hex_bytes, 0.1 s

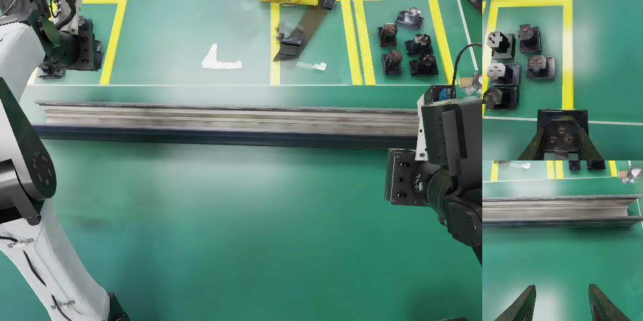R 212 532 244, 6 82 57, 100 -1 -8, 55. L -348 602 543, -3 81 58, 100 5 -3, 32. Camera 699, -5 89 44, 100 6 0

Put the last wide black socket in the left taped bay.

8008008008008008006918077C48308097FE7F7FFF
